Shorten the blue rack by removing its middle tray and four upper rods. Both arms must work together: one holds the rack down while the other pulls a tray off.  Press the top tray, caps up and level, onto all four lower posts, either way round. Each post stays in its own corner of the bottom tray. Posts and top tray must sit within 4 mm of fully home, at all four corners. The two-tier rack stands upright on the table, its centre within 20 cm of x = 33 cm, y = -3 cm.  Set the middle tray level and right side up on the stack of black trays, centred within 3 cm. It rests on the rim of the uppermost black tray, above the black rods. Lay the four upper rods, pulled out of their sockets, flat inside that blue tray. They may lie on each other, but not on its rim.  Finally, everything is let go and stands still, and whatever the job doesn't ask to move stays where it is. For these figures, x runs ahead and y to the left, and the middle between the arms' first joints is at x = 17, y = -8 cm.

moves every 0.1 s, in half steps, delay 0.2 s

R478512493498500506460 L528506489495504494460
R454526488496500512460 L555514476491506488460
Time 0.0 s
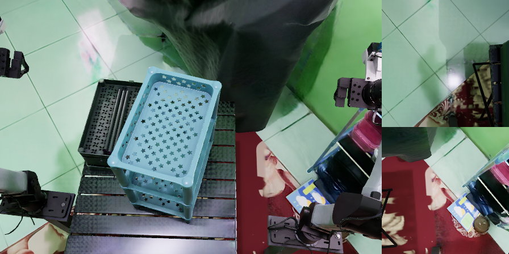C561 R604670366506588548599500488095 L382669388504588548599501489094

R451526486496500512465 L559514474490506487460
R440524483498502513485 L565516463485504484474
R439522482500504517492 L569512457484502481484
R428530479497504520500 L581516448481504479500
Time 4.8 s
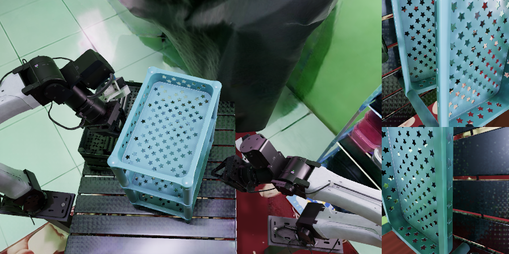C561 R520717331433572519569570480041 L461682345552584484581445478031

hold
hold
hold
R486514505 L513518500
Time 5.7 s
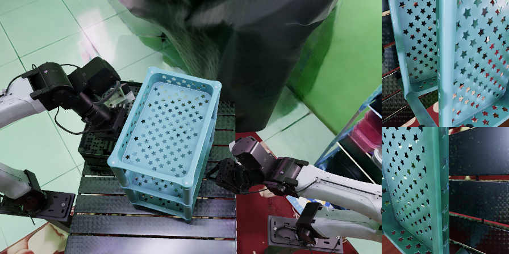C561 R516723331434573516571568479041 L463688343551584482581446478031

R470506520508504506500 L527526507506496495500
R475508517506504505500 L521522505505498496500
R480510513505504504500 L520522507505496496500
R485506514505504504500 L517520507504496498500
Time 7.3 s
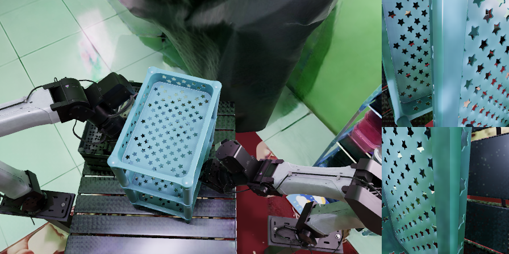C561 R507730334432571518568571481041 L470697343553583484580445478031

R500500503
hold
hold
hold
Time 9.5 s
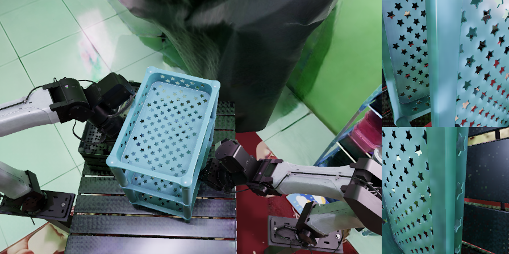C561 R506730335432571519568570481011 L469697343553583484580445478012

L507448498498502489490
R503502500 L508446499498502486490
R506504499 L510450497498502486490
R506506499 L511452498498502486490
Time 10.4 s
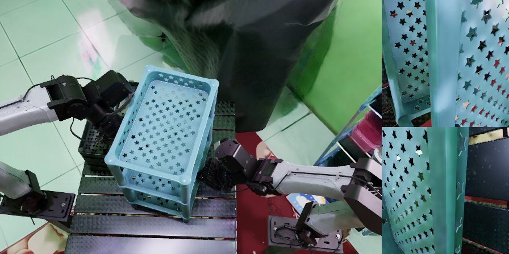C561 R506729335431570519567571481011 L468695343552584484581446479012

R510510497 L517464497499502484490
R511512496496500495490 L516472499501502486490
R505506494 L509486502503502492490
R498498496 L505498504
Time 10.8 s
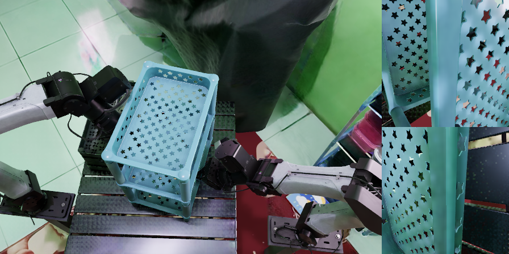C561 R506729335432571520568571481011 L469691342555582482579442480012

R496498495 L502504507
R496498495 L501504506
R496498495 L501506506
R496498495 L501506506
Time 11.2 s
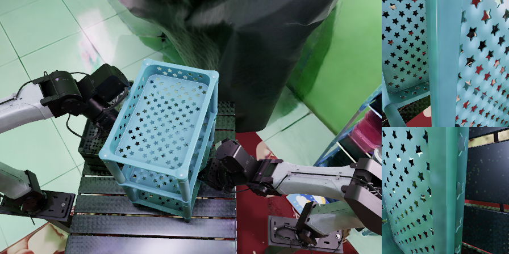C561 R507730335433571520569570481011 L470689342557580481577440479012

R498500496 L499506504
R498500496 L499506504
R498500496 L498506503
R498500496 L499506502
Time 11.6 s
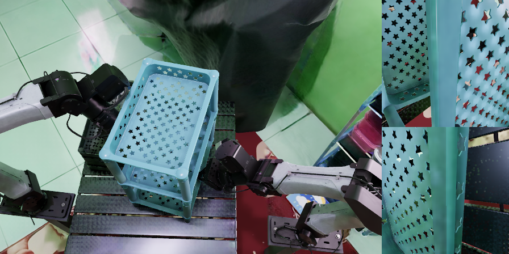C561 R507730335433571520569570481011 L470689342558580482577440479012

R498500496 L500506500
R498500496 L500504500
L500504500
hold
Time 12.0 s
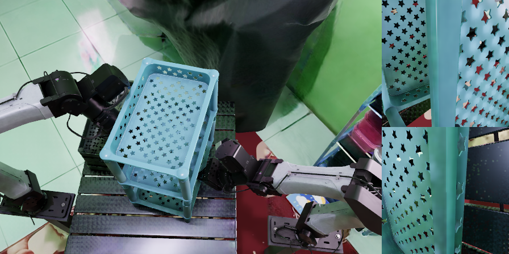C561 R507730335433571520569570481011 L470689343557580483577440479012

L500504500
L500504500
hold
hold
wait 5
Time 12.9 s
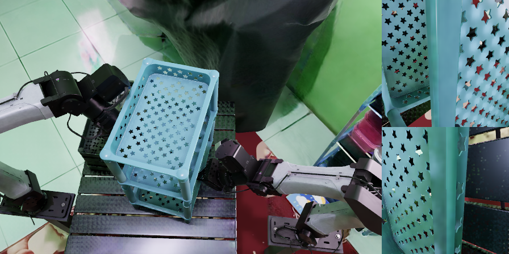C561 R507730335432571519569570481011 L470689343557580483578441478012

hold
L498488499500500503490
L497476500502500504490
L481470516504498505490
L463468530504498505490
L441480543
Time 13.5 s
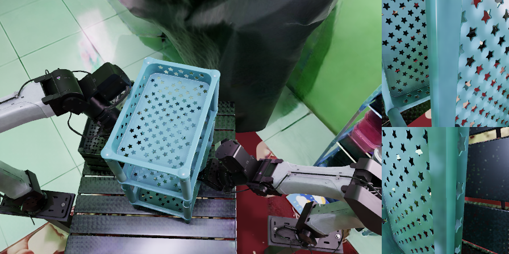C561 R506730334432571519569570481011 L470688343556581483578441478012

L428488551500496503490
L430492541
R510500503 L431488533
R523500502 L430484528498504493490
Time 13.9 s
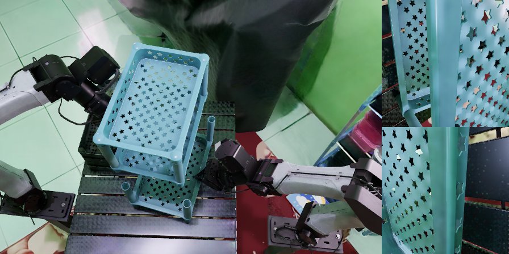C561 R506730334432571519569570481011 L463686353555583488580444481012

R529500501 L436482522498504493490
R538500503 L436482522499504492490
R539500504 L435482521500506490490
R536500505 L441482516498506489490
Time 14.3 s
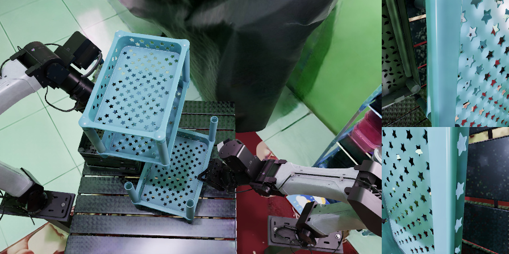C561 R509730334431571518568571481011 L452686363555583490581444484012

R535500503 L441486519497506490490
R535500503 L441490519497506490490
R533500502 L445494521497506490490
R533500502 L448510524495508494490
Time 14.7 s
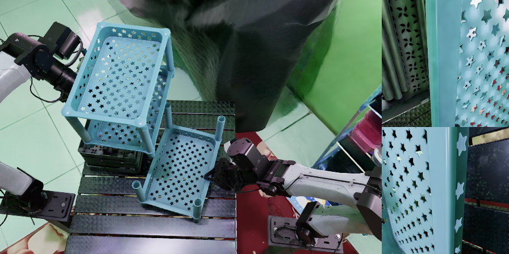C561 R514730335431570518568571480011 L442686370557582493581443484012

R532500501 L449520522492512497490
R533500502 L447526525492512497490
R526500502 L464514511492512494490
R523500502 L473526503492514497490
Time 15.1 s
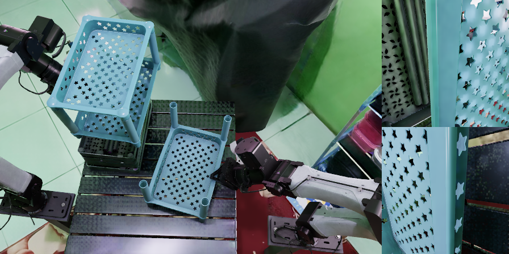C561 R518730335431570518567571480011 L431689378556582494581444484012

R526500502 L478538499491518498490
R528502503 L477550501488518499490
R522502501 L481542496487512500490
R522502501 L488544486488510499490
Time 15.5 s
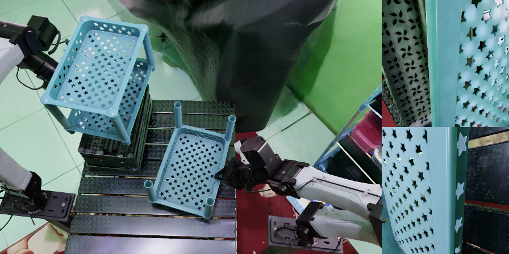C561 R521730335431570518567571480011 L426695383555583492580445478012

R522500501 L493540480490508500490
R523500502 L494542478488506499490
R522500501 L494538481488502499490
R514502501 L496534482488500499490
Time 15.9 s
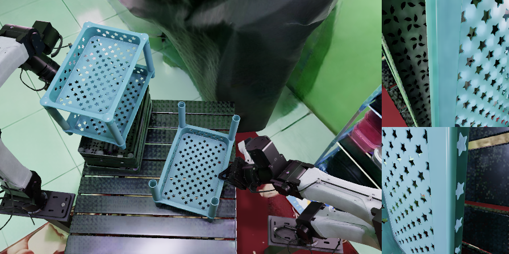C561 R524730335431570518567571480011 L424702385554583488580445474012

R512502501 L496530482488500499490
R507502500 L497526480488498499490
R507500500 L497524480487498500490
R507500500 L497524478486498499490
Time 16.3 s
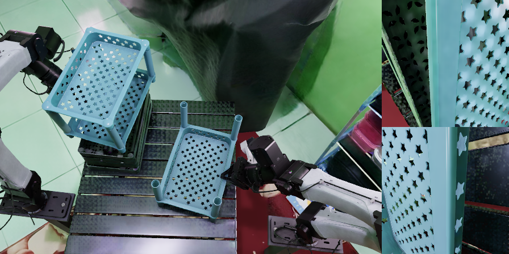C561 R525730335431570518568571480011 L424706385554583488579445473012

R507500500 L497524478486498499490
R506502502 L497520478486498499490
R503502502 L498514476486498499490
R502500504 L497510478486498499490
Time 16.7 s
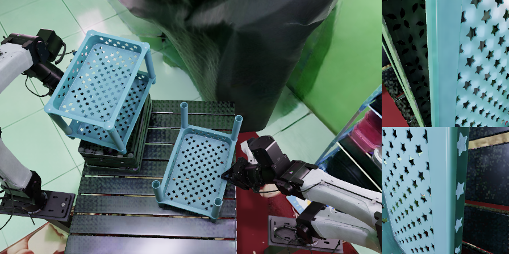C561 R526730335432571518568571480011 L424709385554584488579445473012

L496508475486498499490
L497508473484498498490
L496508472483498500490
L496504475486498499490
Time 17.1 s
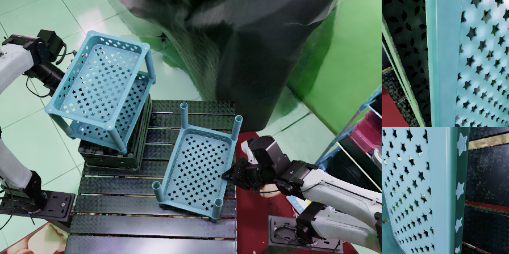C561 R526730335432571518568571481011 L424710386554584489579446472012

L500500480488498499490
L501498486491500498490
L503498492
L504498495
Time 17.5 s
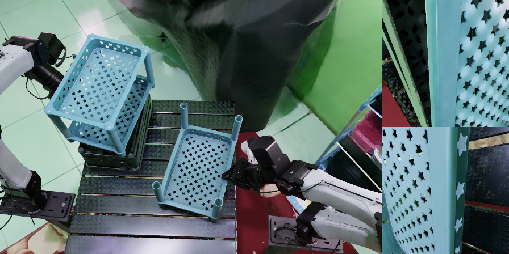C561 R526730335432571518568571481011 L423711383553583485580445476012

L504496501
L503496502
L503496502
L503496502
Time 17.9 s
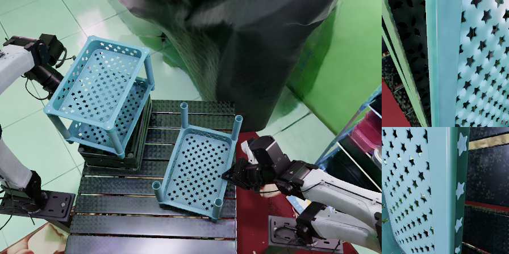C561 R526730335432571518568571481011 L423711382553583483580444477012

L502498504
L500498503
hold
hold
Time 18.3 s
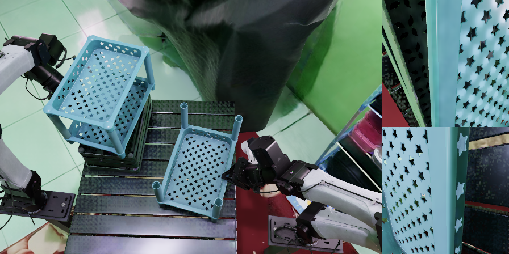C561 R526730335432571518568571481011 L423711382554583483579444477012

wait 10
R500500500500502500540 L500504500
R500500500502500501540 L499510502502498501490
R499498502502500501540 L499516502
R496496502503498502521 L497520500
R504486498505498504514 L498526496500498503490
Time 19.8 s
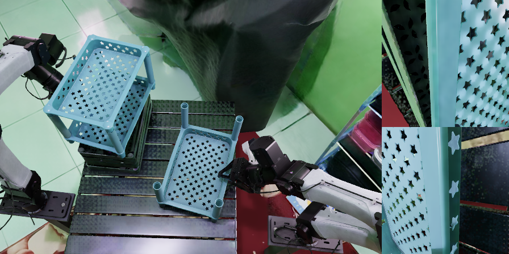C561 R527730335433572518569569479053 L424711383554583483579444476012

R512476497 L496528495
R522468494 L496522495
R527468490 L498516496
R523460492502496501500 L498512496
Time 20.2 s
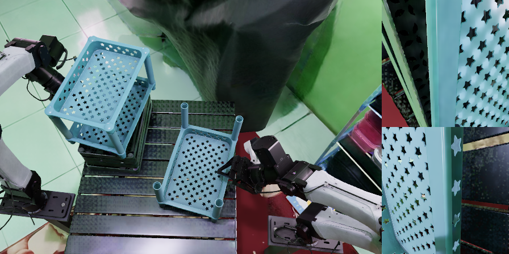C561 R528728336432571520568571479070 L424713383554583484579444476012

R518454493502496504500 L498512493
R502438507504498508500 L496512492
R491430518508500513500 L496512492
R483422530511502516500 L498508493
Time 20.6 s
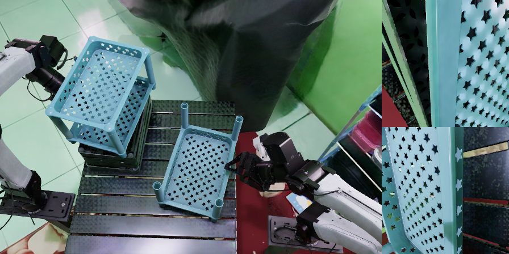C561 R532722337432570524566572478070 L424713384554583485579444475012

R475420534511504518500 L498504496
R468420536510506520500
R462418541511506523500
R467436535510504520500
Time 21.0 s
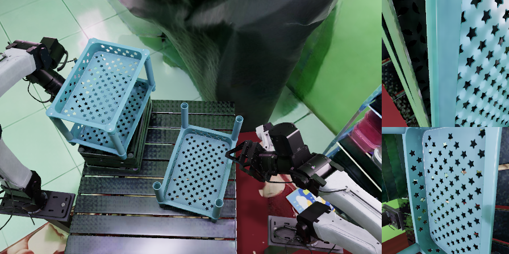C561 R531710342429564530561577480070 L423714383554583484579444477012

R460430537512504521500
R451426539513502522500
R444414546517502525500
R451424536516500522500
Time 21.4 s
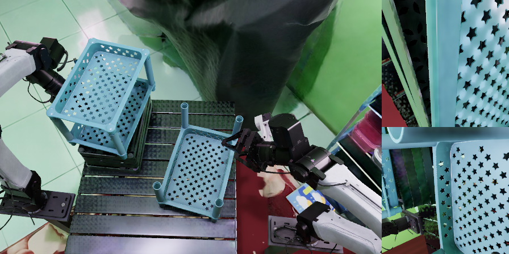C561 R527702347426558535554582479070 L423714383554583485580444477012

R447426535517500525500
R440426538517500525500
R430422545517500527500
R441430536515500523500
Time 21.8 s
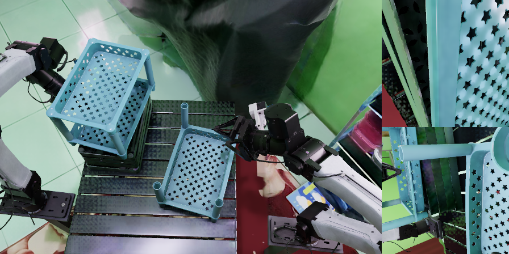C561 R520694352422550538547587482070 L423714383554583485580444477012

R437430538515500526500
R431430539517498527500
R420428545517498530500
R434436536517498525500
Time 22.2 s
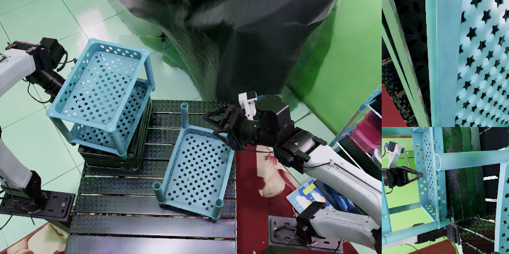C561 R512688358418542540539591484070 L423714383554583485580444477012

R433436537517498527500
R426436540517498530500
R414440546518498533500
R431448533515498526500
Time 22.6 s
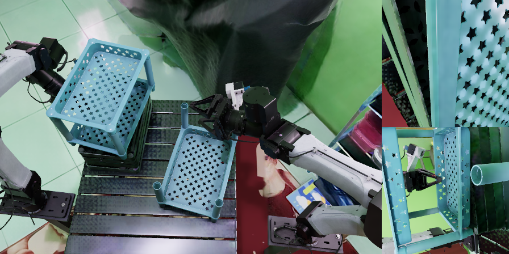C561 R503683364415533541531594488070 L423714383554583485580444477012

R432448534516498529500
R427442541518498533500
R414448549518498533500
R432458534514498528500
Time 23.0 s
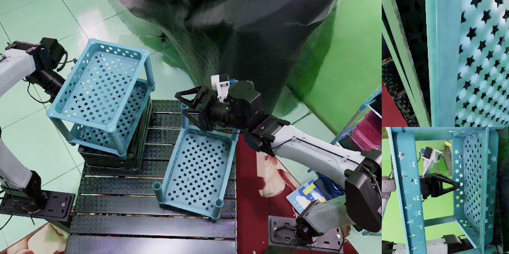C561 R493681371412524541522597490070 L423714383554583485580444477012

R436460532514498528500
R432458534516498529500
R421462543517498530500
R417476538514498525500
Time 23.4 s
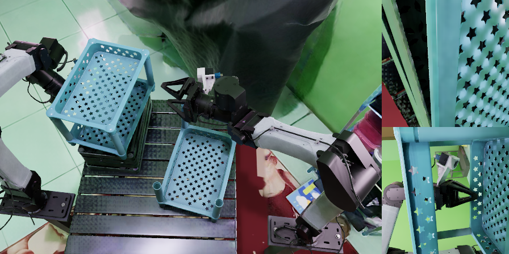C561 R483680378410515542513599493070 L423714383554583485580444477012

R424478529511498518500
R444472516511498516500
R452470512510498513500
R457478511507498510500
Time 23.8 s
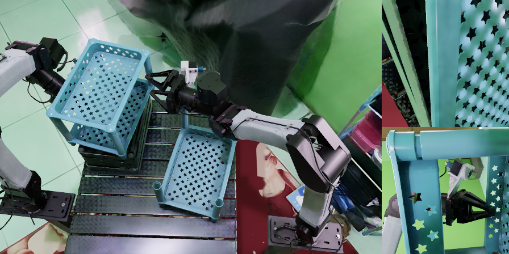C561 R471681385410507542506600495070 L423714383554583485580444477012

R454488511507498508500
R462496504505498506500
R467500501505498504500
R470498500505498504500
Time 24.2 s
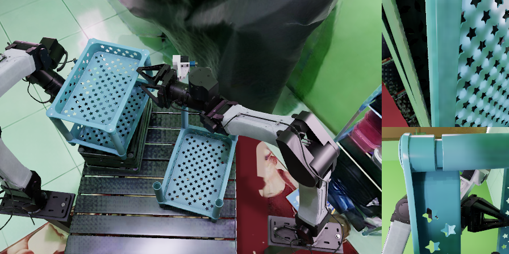C561 R465679388409503542503600497070 L423714383553583485580444477012

R469494502505498504500
R469498502
R470504500
R470510500
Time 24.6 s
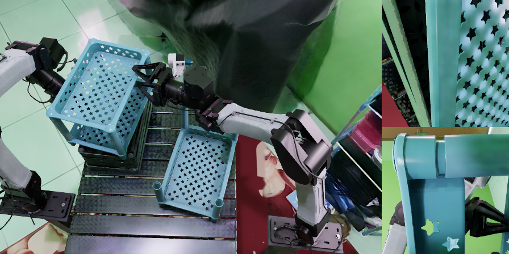C561 R463678389409502542502600498070 L423714383553583485580444477012

R474510498
R478510496
R483506493
R485504494
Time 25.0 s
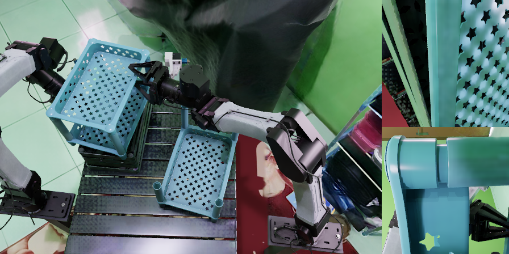C561 R461678390409502542501600498070 L423714383553583485580444477012

R485504494
R485504494
R488504493
R492502494
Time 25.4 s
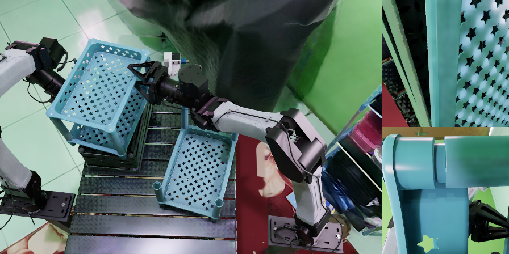C561 R460678390409502542501600498070 L423714383553583485580444477012

R497496498
R502494501
R502492501
R502494501
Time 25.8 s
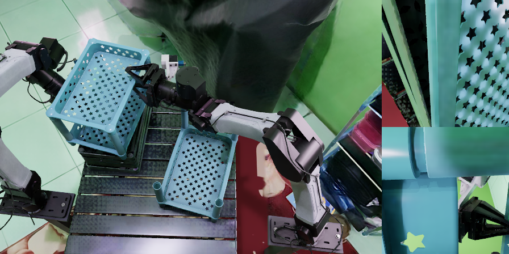C561 R459680389409503541502600498070 L423714383553583485580444477012

hold
hold
hold
hold
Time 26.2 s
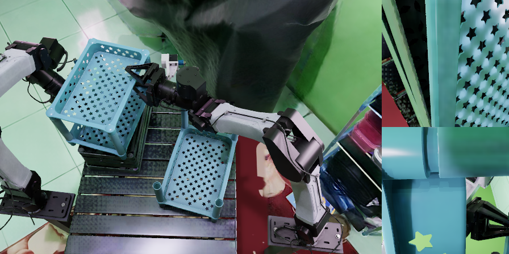C561 R458679389409501541501600499070 L423714383553583485580444477012

hold
R497500500501500498460
R496498499500500497460 L500502500
R496498499500500497460
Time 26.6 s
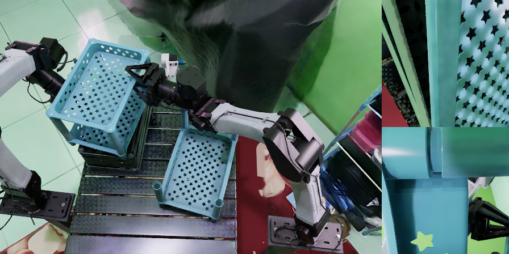C561 R458679389409501541501600499060 L423714383553583485580444477012

R497504500498500496465
R497502500500500497466
R497504500500500497466
R497504500
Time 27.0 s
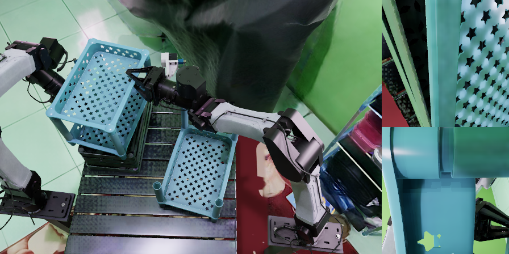C561 R458678389409501541501600500035 L423714383553583485580444477012

R498504499
R498492499
R498482499
R498468499
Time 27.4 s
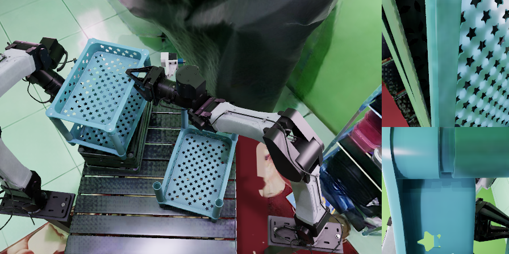C561 R458678389409501541501600500035 L423714383553583485580444477012

R501458498
R502456497
R504450495
R506446495501500506490
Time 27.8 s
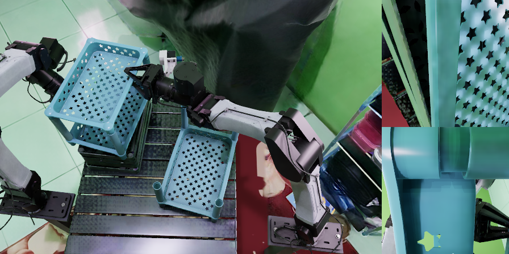C561 R457677390409504541504600499035 L423714383553583485580444477012

R506442495501500508490
R508438493501500508490
R508434493503500510490
R509430492502500511490
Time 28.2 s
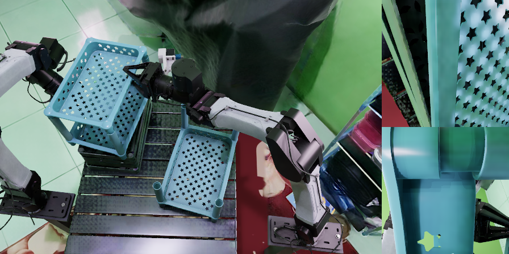C561 R457676390409507541507600498035 L423714383553583485580445477012

R510428493503500512490
R512430491503500512490
R512432491504500515490
R512434491504500515490
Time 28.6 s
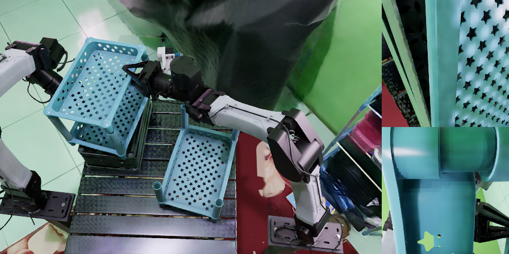C561 R457675391409509541509600497035 L423714383553583485580445477012

R512432491504500515490
R512432491504500515490
R512432491504500515490
R512434491505500514490
R509438492505500516490
R506444495508500513490
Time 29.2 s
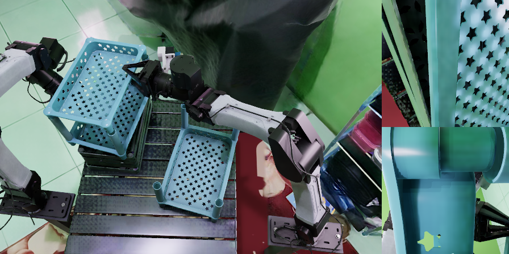C561 R457674390409510541509600496035 L423714383553583485580445477012

R502466497506500509490
R499504502
R495534504496500495490
R495542504494500491490
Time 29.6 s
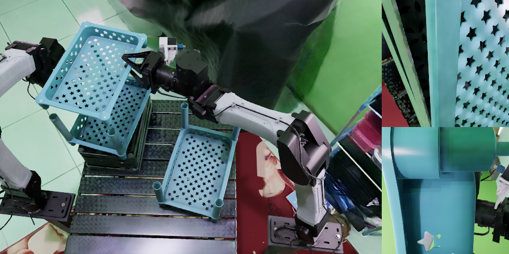C561 R458661389409498541498600502035 L423714383553583485580445477012

R495542504494500491490
R495542504494500491490
R495540504494500491490
R495540504494500491490
R495536504496500492490
R495530504498500493490
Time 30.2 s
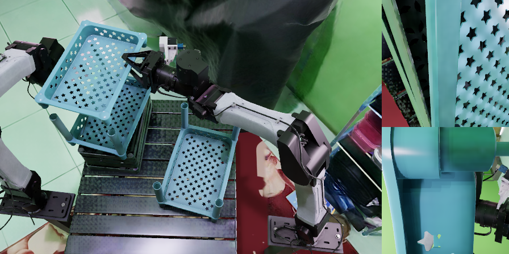C561 R458662389409499541499600501035 L423714383553583485580445477012

R498516503
R500504500
R501494498
R501492498
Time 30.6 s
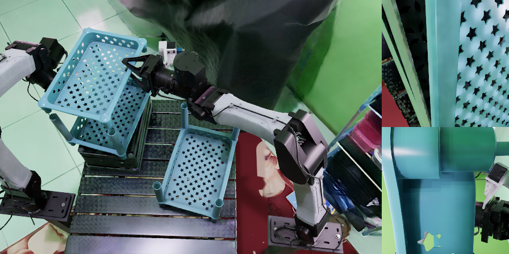C561 R458667390409503541503600498035 L423714383553583485580445477012

R501492498
R501492498
R528484486500498503490 L500502500500500500523
R553478472 L500502500500500500523
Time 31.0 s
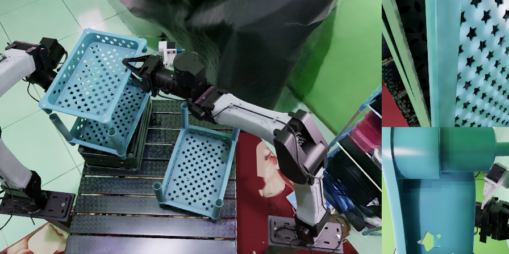C561 R458667390409503541503600499035 L423714383553583485580445477012

R557468470501498506490 L500500500500500500518
R569438464506496512490 L505492504
R578442465505496514490 L506492505
R587452460503496512490 L505492504
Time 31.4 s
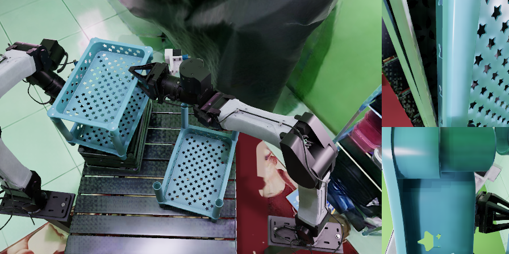C561 R463671386409507541506600497035 L422716382552584484581446477033

R588452455503494512490 L498480506
R586450451504494515490 L492470507
R585452449504492518490 L487460508
R560456462504494515490 L486468502
